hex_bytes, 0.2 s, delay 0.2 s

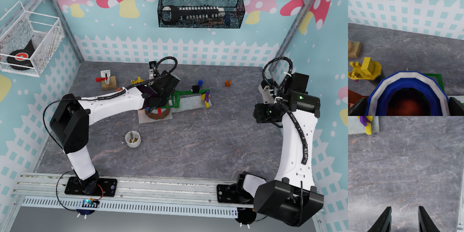R 326 615 420, -5 87 49, 100 1 10, 32. L -77 649 598, -16 51 85, 98 -1 19, 91. Camera 845, 1 83 56, 100 -1 0

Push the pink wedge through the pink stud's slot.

800800800800800800A4582E7F86487F78087F9007
